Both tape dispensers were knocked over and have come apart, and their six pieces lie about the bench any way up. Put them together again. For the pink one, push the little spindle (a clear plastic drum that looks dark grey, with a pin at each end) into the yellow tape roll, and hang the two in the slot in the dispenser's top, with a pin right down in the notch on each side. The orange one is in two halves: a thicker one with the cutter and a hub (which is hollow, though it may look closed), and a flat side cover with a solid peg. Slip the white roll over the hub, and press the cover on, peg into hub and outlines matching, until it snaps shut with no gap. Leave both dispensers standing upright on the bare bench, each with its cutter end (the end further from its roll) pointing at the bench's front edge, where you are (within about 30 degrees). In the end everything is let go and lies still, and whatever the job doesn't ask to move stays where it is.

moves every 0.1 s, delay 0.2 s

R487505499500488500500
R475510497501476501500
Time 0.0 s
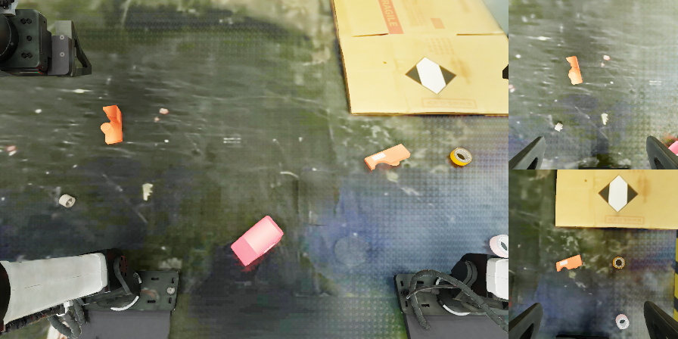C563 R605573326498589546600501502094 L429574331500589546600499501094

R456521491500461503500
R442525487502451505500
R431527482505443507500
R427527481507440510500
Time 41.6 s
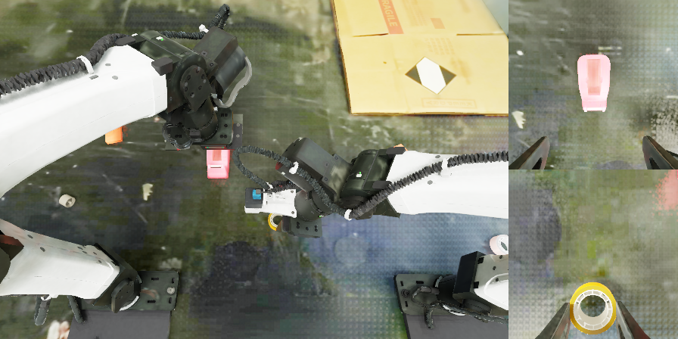C563 R514639292456590502504500600041 L480618326501597522600499499087

R497498500
R498499500
hold
hold
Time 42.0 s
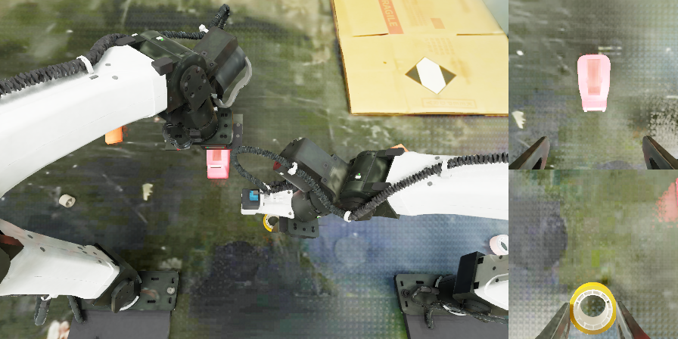C563 R512638292453588501501500600041 L480618326501597522600499499087

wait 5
R501506500
R501511501
R502515501
R504516500500501499490
R506517499
R508516498
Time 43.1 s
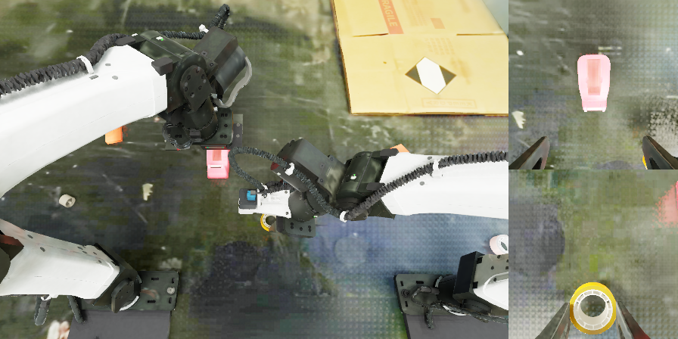C563 R510639292452588501501499600041 L480618326501597522600499499087

R508516498
R509516499500502497490
R509517499500502497490
R509516499500502497490
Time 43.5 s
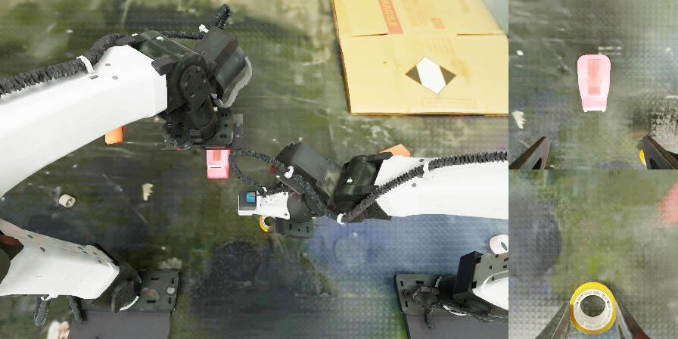C563 R510642293451587502501499600041 L480618326501597522600499499087

R510513498500502497538
R509510498500502497538
R510509499500502497532
R510509499499502497500
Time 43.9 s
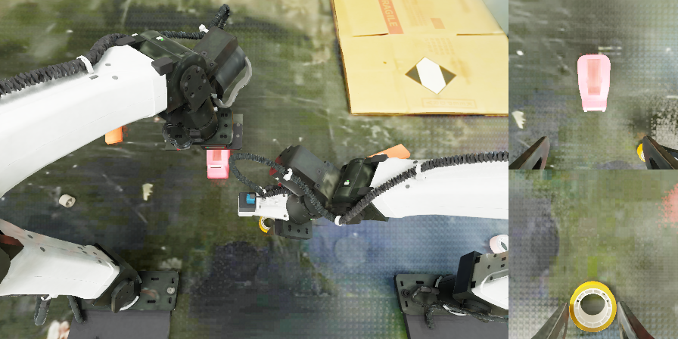C563 R510644293451587502501499600061 L480618326501597522600499499087

R510509499499502497500
R509508499500502497500
R507505501
R504503502
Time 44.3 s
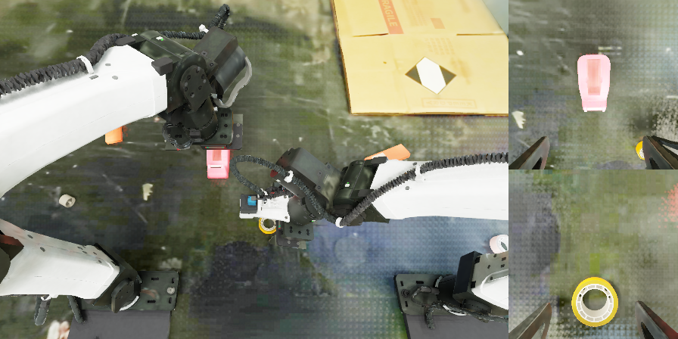C563 R511645292452588501501499600078 L480618326501597522600499499087

R501500502
hold
hold
hold
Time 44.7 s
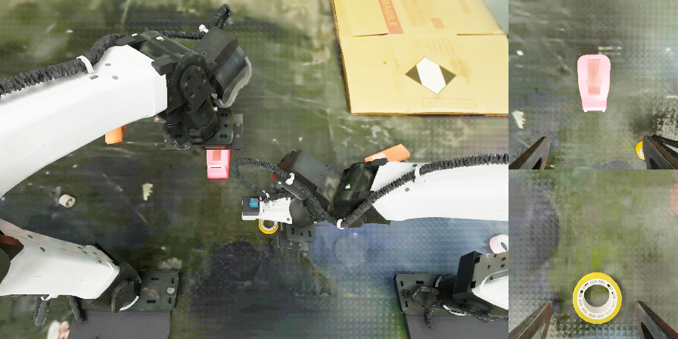C563 R512646292453588501501499600078 L480618326501597522600499499087

hold
hold
R504493500 L487503494496499501500
R508486500 L475506489492498502500
